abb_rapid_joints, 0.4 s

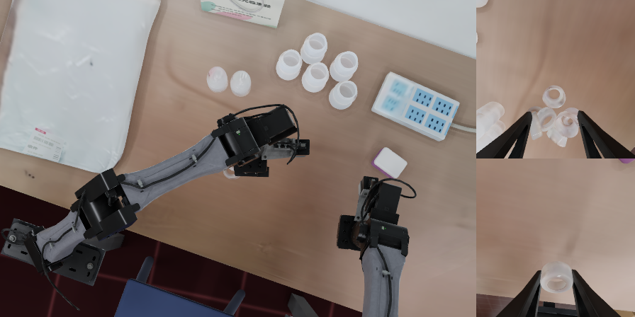R joints 4 90 54 -53 0 -8, 254 -286 40, 1 1 -100, 21 -98 -1, 44. L joints -43 130 115 -64 5 28, 347 -32 65, 8 -17 -98, -95 -31 -2, 69. Camera 208 -39 1412, 8 3 -100, 33 -94 0
T_ROB_R: MoveAbsJ [4.2,89.6,54.1,-53.3,0.4,-7.5], vmax, fine, tool0;
T_ROB_R: g_MoveTo 44.0;
T_ROB_L: MoveAbsJ [-43.4,130.4,115.5,-64.3,4.6,27.9], vmax, fine, tool0;
T_ROB_L: g_MoveTo 69.1;

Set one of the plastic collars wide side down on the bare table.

T_ROB_R: MoveAbsJ [4.2,89.6,54.1,-53.7,0.4,-7.7], vmax, fine, tool0;
T_ROB_R: g_MoveTo 32.8;
T_ROB_L: MoveAbsJ [-43.4,130.4,115.4,-64.3,4.6,27.9], vmax, fine, tool0;
T_ROB_L: g_MoveTo 69.9;
